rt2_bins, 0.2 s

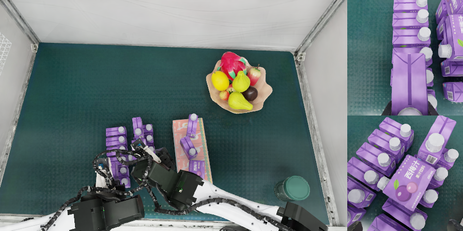R 218 58 121, 51 45 -73, 66 -75 0, 81. L 156 163 116, 64 11 -76, 15 -99 -1, 30. Camera 40 -20 907, 39 0 -92, 3 -100 2

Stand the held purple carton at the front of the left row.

0 128 128 128 128 128 128 30 127 127 125 126 128 128 188
